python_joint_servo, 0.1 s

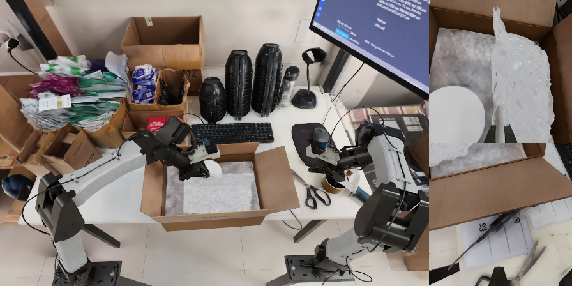R joints -22 92 77 -86 -42 -103, 270 -368 186, 12 67 -73, 98 -21 -4, 0. L joints -45 111 99 -49 35 27, 264 -19 191, -13 -68 -72, -97 -6 23, 8. Camera -96 -46 911, 55 0 -83, -3 -100 -1
right.servo_j([-0.379, 1.609, 1.344, -1.493, -0.726, -1.797])
right.gripper.move(0.000)
left.servo_j([-0.789, 1.939, 1.719, -0.851, 0.603, 0.475])
left.gripper.move(0.008)

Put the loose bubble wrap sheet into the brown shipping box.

right.servo_j([-0.347, 1.620, 1.270, -1.419, -0.761, -1.810])
left.servo_j([-0.763, 1.968, 1.684, -0.754, 0.591, 0.533])
left.gripper.move(0.000)
